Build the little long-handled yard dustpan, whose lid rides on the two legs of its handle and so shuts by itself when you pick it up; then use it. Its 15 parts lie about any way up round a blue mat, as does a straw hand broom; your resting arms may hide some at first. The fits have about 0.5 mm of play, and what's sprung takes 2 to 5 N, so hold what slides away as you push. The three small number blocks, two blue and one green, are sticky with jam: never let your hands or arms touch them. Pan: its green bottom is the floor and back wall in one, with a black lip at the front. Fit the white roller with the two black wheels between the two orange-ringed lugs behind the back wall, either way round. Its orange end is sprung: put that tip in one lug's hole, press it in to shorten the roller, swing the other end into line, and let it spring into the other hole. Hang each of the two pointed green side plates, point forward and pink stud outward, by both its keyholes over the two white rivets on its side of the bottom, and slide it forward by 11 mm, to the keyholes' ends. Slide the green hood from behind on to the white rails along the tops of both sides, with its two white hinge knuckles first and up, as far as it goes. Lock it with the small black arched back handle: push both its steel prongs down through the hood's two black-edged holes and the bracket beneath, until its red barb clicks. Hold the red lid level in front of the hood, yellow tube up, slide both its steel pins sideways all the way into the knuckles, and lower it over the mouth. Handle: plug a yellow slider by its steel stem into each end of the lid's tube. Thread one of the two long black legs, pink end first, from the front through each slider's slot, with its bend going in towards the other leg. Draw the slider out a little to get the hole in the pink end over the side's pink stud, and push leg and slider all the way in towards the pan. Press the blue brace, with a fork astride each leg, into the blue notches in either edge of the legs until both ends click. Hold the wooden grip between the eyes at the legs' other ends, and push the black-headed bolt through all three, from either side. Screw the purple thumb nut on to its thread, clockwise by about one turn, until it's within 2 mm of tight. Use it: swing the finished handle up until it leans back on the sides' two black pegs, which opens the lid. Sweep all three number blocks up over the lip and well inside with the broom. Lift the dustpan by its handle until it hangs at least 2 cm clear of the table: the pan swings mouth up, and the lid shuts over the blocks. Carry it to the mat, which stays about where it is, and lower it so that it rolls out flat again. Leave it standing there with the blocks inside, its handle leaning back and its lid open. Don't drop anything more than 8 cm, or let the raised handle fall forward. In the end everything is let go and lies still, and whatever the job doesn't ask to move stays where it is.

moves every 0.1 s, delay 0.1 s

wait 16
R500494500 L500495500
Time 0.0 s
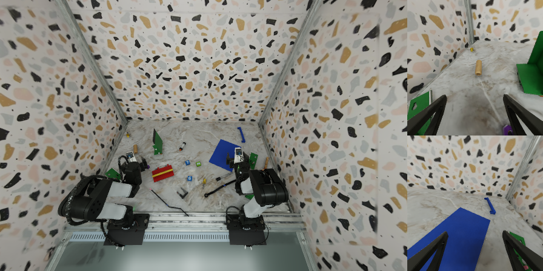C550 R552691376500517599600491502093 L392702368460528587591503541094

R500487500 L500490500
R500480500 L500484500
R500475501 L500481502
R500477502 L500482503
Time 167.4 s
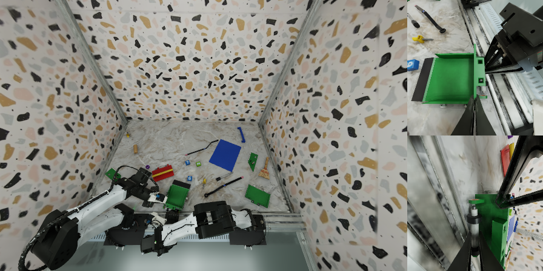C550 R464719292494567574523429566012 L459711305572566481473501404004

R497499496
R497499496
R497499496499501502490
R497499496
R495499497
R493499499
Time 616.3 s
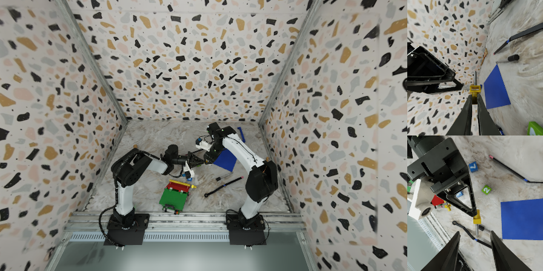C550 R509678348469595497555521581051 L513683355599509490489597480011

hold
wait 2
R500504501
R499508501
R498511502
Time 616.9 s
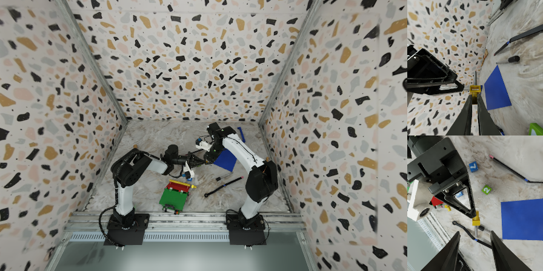C550 R509678348469595497555521581051 L513683355599509490490597480011

R496511503
R495511503
R495511503
R495511503
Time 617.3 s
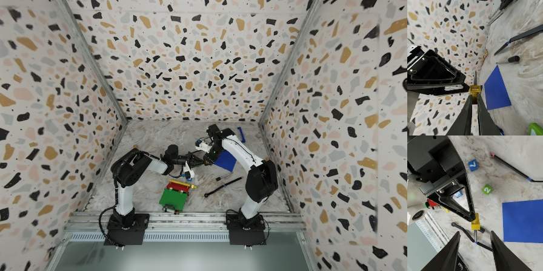C550 R508682348469595496555521581051 L513683355599509490489597480011

R495510503
R495510503
R495511502
R496510502
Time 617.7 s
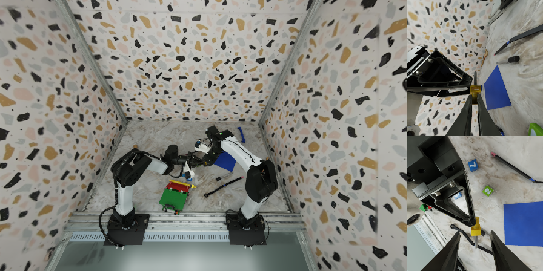C550 R507684348469595497555521581051 L513683355599509490489597480011

R497508503
R498505503
R499505503
R499505502
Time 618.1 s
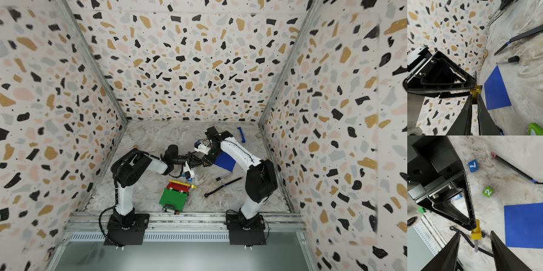C550 R507685348468595497555521581051 L513683355599509490489597480011

R499505502
R500505502
R500505501
R500505501
R500505501
R499504502
R499505502
R499504502
R499504502
R500504501
R500504501
R500504502
R500504501
R499504502
R500504502
R500504501
R499504501
R499504502
R500504502
R500504501
R500504501
R499504501
R500504502
R500504501
R501500502498499499500
R502496502497499499500
R501499502497499499500
R499502502
R498508501
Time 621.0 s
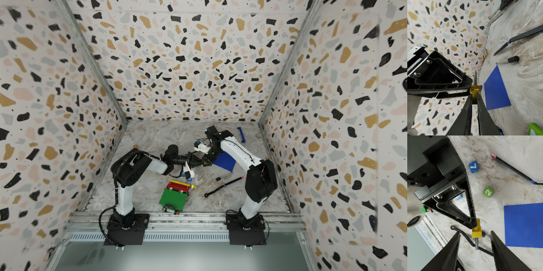C550 R506684348468595497555521581051 L513683355599509490489597479011

R499510501
R499509502
R500509502
R500509502
R500509502
R500509502
R500509502
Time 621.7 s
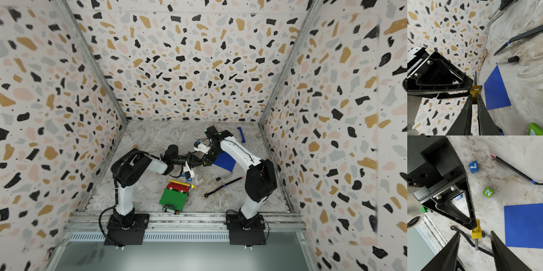C550 R506684348468595497555521581051 L513683355599509490489597479011

R500507501
R500503501
hold
hold
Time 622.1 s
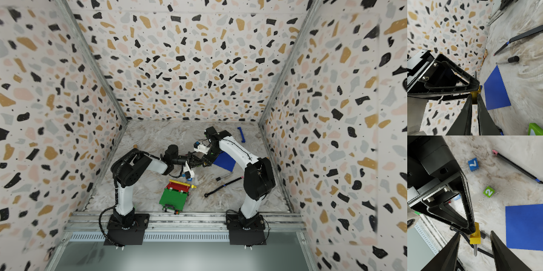C550 R506686348469595495555522581051 L513683355599509490489597479011

R500499500500500500460
R500500500500500500460
R500500500500500500468
R500500502500501500480
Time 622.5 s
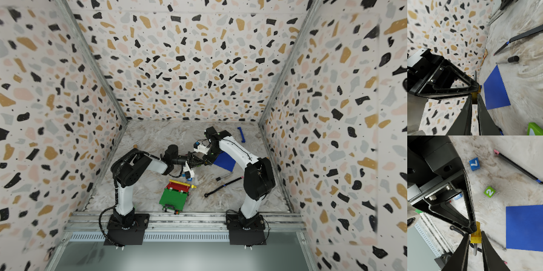C550 R506686348469595494553522582020 L513683355599509490489597479011

R500499502500502500481
R500499502500502500481
L500500500501500500514
L500500500500500500509
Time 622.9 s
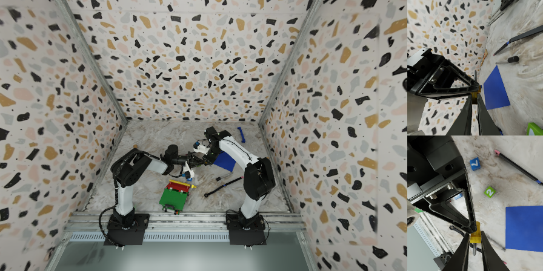C550 R506686348469595494552522582018 L513683355599509490489597478012

R499499502500503500484 L500499500500500500506
R499499502500502500484
R499499502500502500484
R500499502
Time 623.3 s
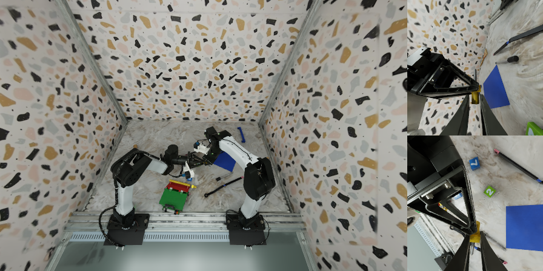C550 R506686348469595494554522581017 L513684355599509490489597478020

R500499502
R500499502
R499499502
R499499502
R499499502
R500499502
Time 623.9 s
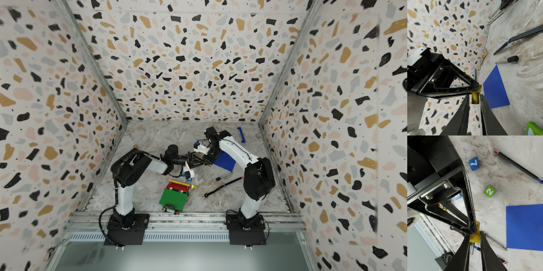C550 R506686348469595494554523581017 L513684355599509490489597478020

R500499502
R499499502
R499499502
R499499502 L494499500
R500499502 L487498500
R500499502 L483498500
R500499502 L482499500
L483501502
L488503501
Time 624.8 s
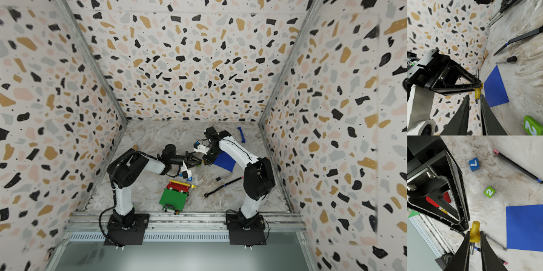C550 R506686348469595494554523581017 L510682354599508489489597478020

L490503501
L490503501
L488504502
L487504502
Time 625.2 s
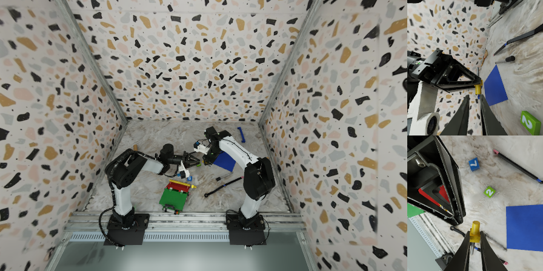C550 R506686348469595494554523581017 L507681354599508489490597479020

L489504502
L492504502
L495505502
L496506502
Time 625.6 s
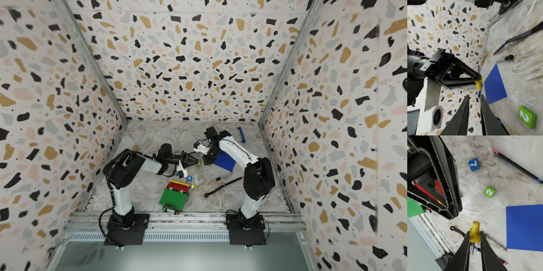C550 R506686348469595494554523581017 L504681355599508489490597479020

L496506502
L496506502
L496506502
L496506502
L496506502
L497505502
L498504501
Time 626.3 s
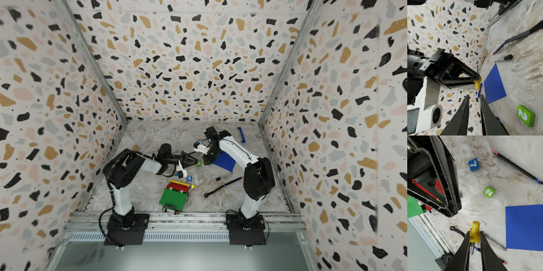C550 R506686348469595495554522581017 L504681355599508489490597479020

L500503500
L500503500
L500502500
L500502500
L500502501
L500502500
L500502500
L500502501
L500502501
L500502500
L500502501
L503499495492500502540
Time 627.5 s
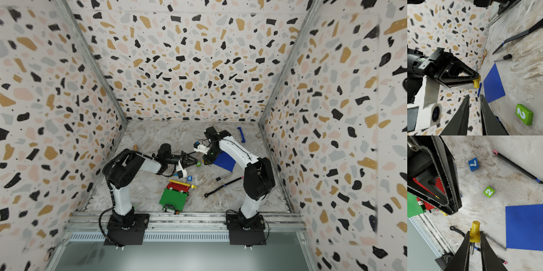C550 R506686348469595494555522581017 L503682355599508489489597479020

L507496488485499504540
L509493483480499506526
L510492481477498507505
L510497482476497507500
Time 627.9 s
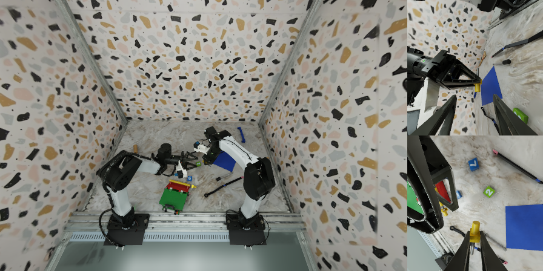C550 R506686348469595494555522581017 L504680353599510489487595471061

L509503484475496508500
L509507485476496508500
L510506485477496508500
L511506484477495508500
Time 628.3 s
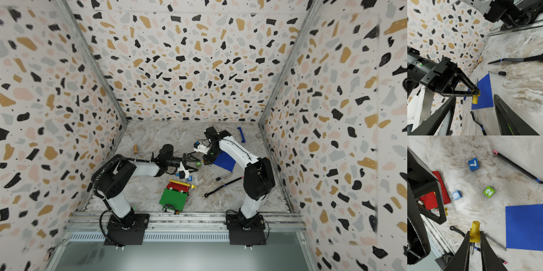C550 R506686348469595494555522581017 L507679347598514487481585451063

L512506482477495509500
L514507480476494509500
L514508479475494510500
L514510478474493511500
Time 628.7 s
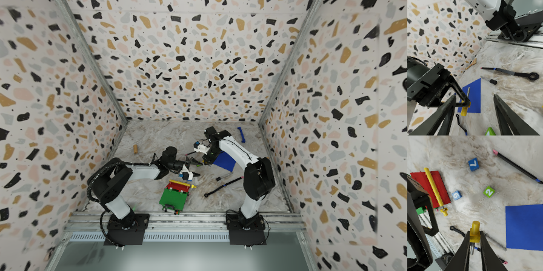C550 R506686348469595494555522581017 L510681340597519485476572435063

L514511478474492511500
L514512476474491512500
L513513475474490512500
L512513474475489512500
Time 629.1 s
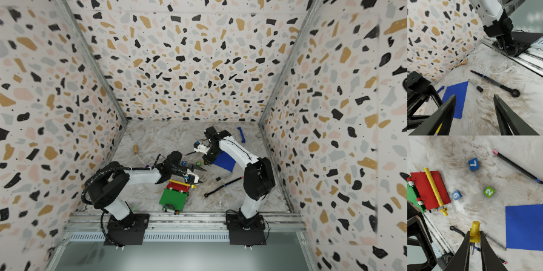C550 R506686348469595494555522581017 L514684331595526484472552419063

L511513474475488513500
L510513473475487513500
L510514473476487513500
L508515472477486514500
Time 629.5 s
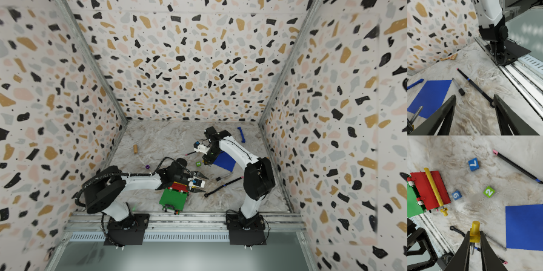C550 R506686348469595494555522581017 L517689321592535483473528408063

L507515472477485514500
L504515471478484514500
L503514471479483514500
R485503502503497498490 L501513475482483513500
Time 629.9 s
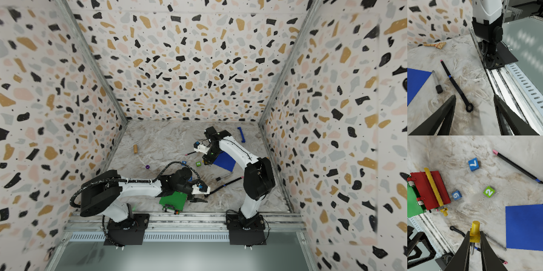C550 R506686348469595494555522581017 L518695309588545483479503402063

R471506505506494495490 L500511480484483511500
R460510507508491493490 L498510484486483510500
R455513507510491492490 L497510485488484509500
R458513507511493492490 L497509485489485509500
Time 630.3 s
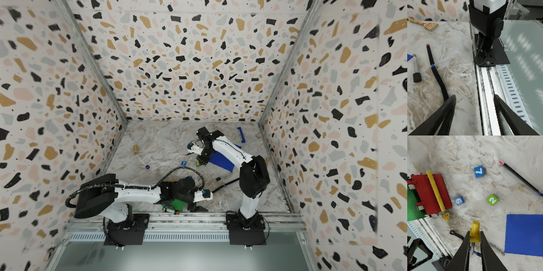C550 R497688348474596496549516586017 L517700300583553486492486401063

R459512507511494493490 L496509486489485509500
R472508508509497495490 L498506493493488506500
R471508506509497496490 L497506493494487507500
R469509503510496496490 L495507492494487507500
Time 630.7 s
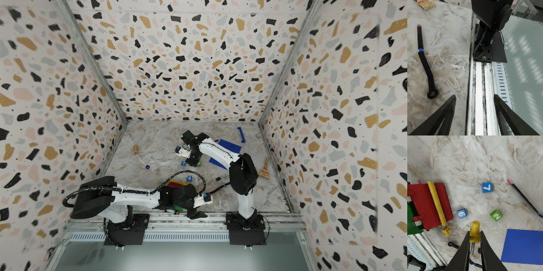C550 R485692348481598502541506591017 L514704295579560488504476403063

R461510502512495496490 L494507488493486508500
R455511497512494496490 L493507489493485509500
R455512496513494497490 L491509491493484509500
R457511497513496497490 L491509493494483509500
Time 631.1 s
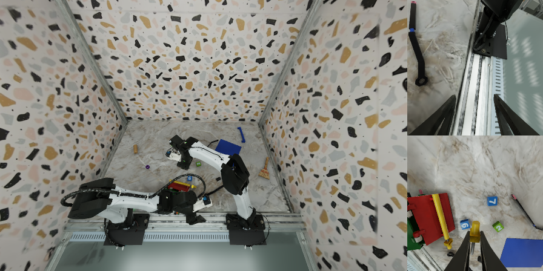C550 R474695345485598509534496594017 L510708290574567491516470406063

R459510495513496498490 L491507495496483508500
R458510493513496499490 L491505496497484508500
R459510491513496500490 L491504497498485508500
R459511489513497500490 L492503499498485507500
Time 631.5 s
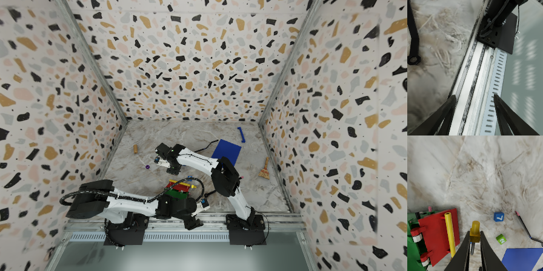C550 R463698341487598517527487595017 L506711287568573495529467410063

R459512488513497501490 L493501500499485506500
R460513487513497501490 L495499500500486505500
R465517488512498502490 L492499499500484506500
R468520490511499503490 L490499499501483507500
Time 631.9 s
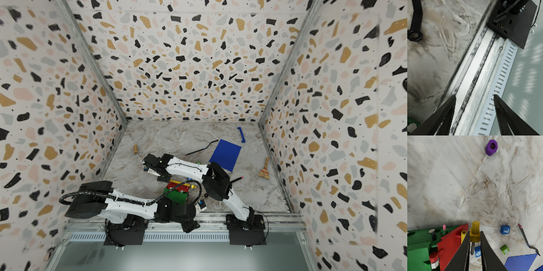C550 R451703335487596525520478595017 L500715285560580500543468415063

R479520498508500503490 L487499500502480508500
R487519504506501503490 L484499501503479508500
R494513507505502502490 L482498503504478508500
R497511506504502501490 L480497505505478508500
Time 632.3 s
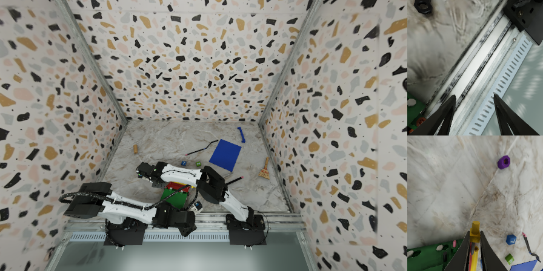C550 R443709330484594531516472595017 L492718283550586508559473424063

R498509506503502500490 L481496507506479507500
R499509506503502500490 L480495508508479506500
R499509505503502500490 L480494509509480506500
R499508505503502500490 L481492509510482505500
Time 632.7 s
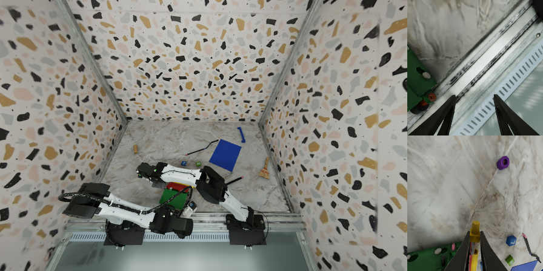C550 R443709331484594531517471594017 L484718282539590518573481435063

R499507505503502500490 L485491510509484504500
R500508505 L487491510510486502500
R500508505 L490491510509488501500
R500508504 L491490509509490501500
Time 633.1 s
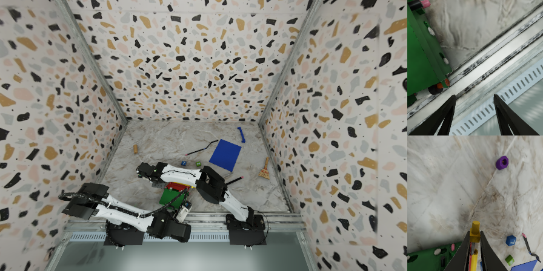C550 R443709331484593532517471594017 L478718283532591527582488444063

R500508504 L493490509509491501500
R500508504 L493489508509491501500
R500508505 L493490508509492501500
R500508505 L495491508509494500500
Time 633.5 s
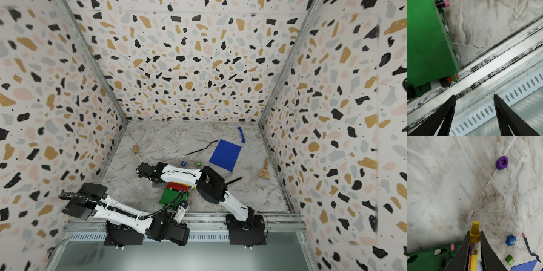C550 R443709331484593532518471594017 L475717284528590533586491450063

R500507504 L498492508508496500500
R501507503 L500492507507497500500
R501507503 L501493506506498499500
R501507503 L502493505506499499500
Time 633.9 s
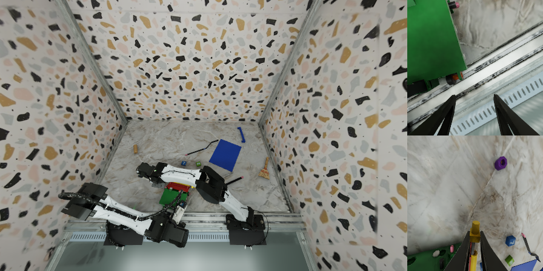C550 R443709332484593533518470594017 L474716285526590535588493453063

R501507502 L503493505506499499500
R501507502 L502493505506499500500
R501507502 L502493505506499500500
R501506503 L502493505506499500500
R501506503 L503493505506499499500
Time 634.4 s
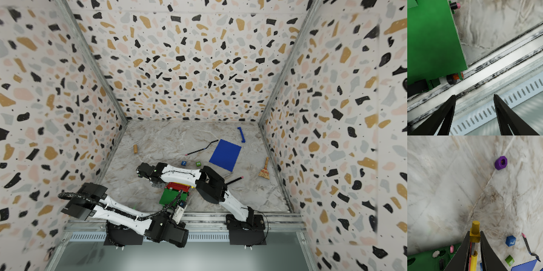C550 R443710332484593533518470594017 L474716285526590536588493453063

R500506502 L503494505506499499500
R500505502 L502495505505499500500
R500505501 L501496504504500500500
R500504502 L501497504504500500500
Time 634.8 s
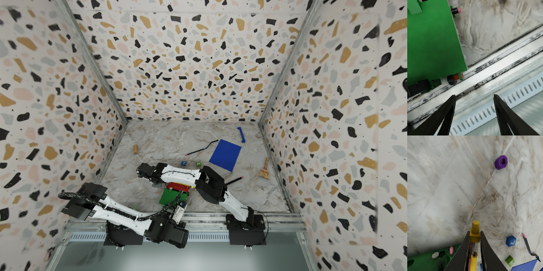C550 R443710332484593533518469593017 L474715285527589537588493453063

R500504502 L501497504504500500500
R500504502 L501497504504500500500
R500504502 L501497504504500500500
R500504501 L501497504504500500500
R500504501 L501497504504500500500
R500504502 L501497503503500500500
R501504502 L501498502
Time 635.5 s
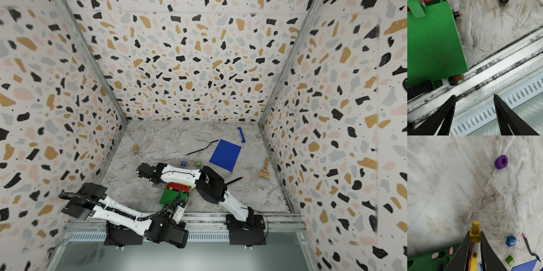C550 R443710332484593534518469593017 L474715286527588539588494453063

R500503502
R500504501
R500504501
R500503502 L491495503505495501500
R501504502 L482491505510489502500
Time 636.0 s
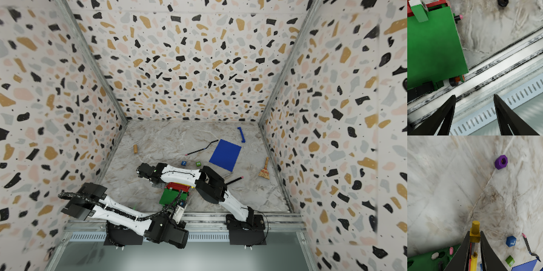C550 R443710332484593534519469593017 L474714286527588540588494453063

R501504502 L474485508514485501500
R500504501 L469481513517482500500
R500503501 L468478517519482499500
R500503501 L472476518518484497500
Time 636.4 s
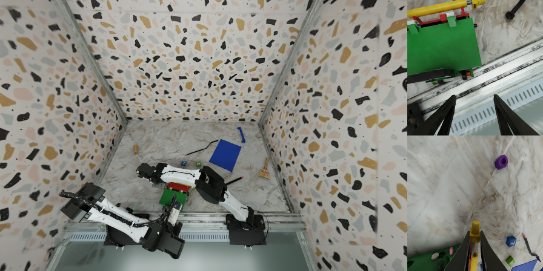C550 R443710332484593534519469593017 L470710286524583550592497461063

R501503502 L477478517517487497500
R501503502 L481481516515490496500
R501503502 L484482514513492497500
R500503501 L486484512511494497500
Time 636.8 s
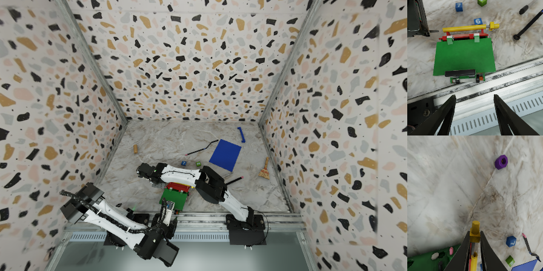C550 R443710332484593534519469593017 L464704290520574564596498472063

R500503501 L488485510509495498500
R500503501 L490489508507496499500
R500503502 L491489508507497499500
R500504501 L492489507507497499500
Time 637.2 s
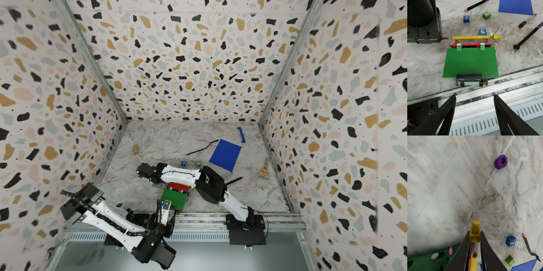C550 R443710332484593534519469593017 L462700292520567571597496477063

R500503501 L492489507507498499500
R500502501 L492490507507498499500
R501502501 L492492507506499500500
L493494506504499501500
